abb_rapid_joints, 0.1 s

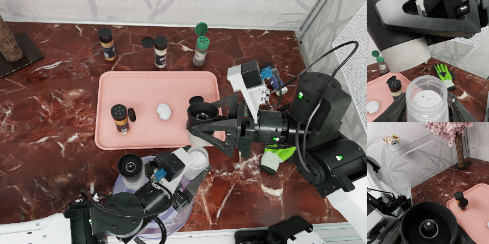R joints 18 53 47 -14 -57 7, 209 -85 302, 21 96 -19, 87 -27 -41, 52. L joints -79 81 34 44 -28 -4, 159 -84 224, 63 -77 -4, -77 -63 5, 52. Camera 7 -1 711, 43 -11 -89, -6 -99 10
T_ROB_R: MoveAbsJ [18.3,53.5,46.7,-13.8,-57.4,7.0], vmax, fine, tool0;
T_ROB_R: g_MoveTo 52.3;
T_ROB_L: MoveAbsJ [-79.0,80.8,33.7,44.4,-27.9,-3.9], vmax, fine, tool0;
T_ROB_L: g_MoveTo 51.6;

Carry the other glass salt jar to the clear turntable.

T_ROB_R: MoveAbsJ [18.7,51.6,45.5,-10.7,-56.1,7.8], vmax, fine, tool0;
T_ROB_R: g_MoveTo 11.4;
T_ROB_L: MoveAbsJ [-79.3,80.9,33.4,47.1,-28.7,-4.7], vmax, fine, tool0;
T_ROB_L: g_MoveTo 10.5;
